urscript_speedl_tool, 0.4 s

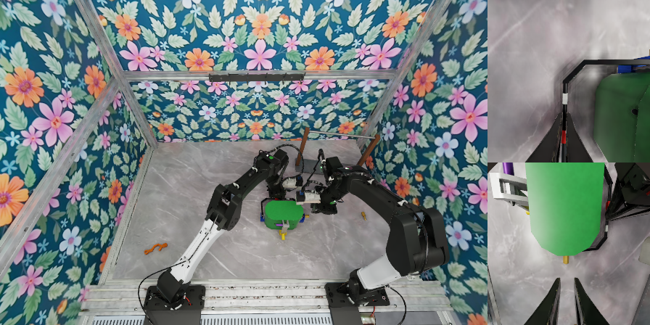R 267 780 393, -28 96 2, 2 -1 100, 20. L 163 859 490, 40 90 -15, -2 -16 -99, 6. Camera 888, -1 78 63, 100 1 0

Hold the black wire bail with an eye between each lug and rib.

speedl(in_tool([0.003, 0.001, -0.027, 0.00, 0.00, 0.00]), a=5) # right
rq_move(203) # right
speedl(in_tool([-0.001, 0.001, 0.001, 0.00, 0.00, 0.00]), a=5) # left
rq_move(255) # left
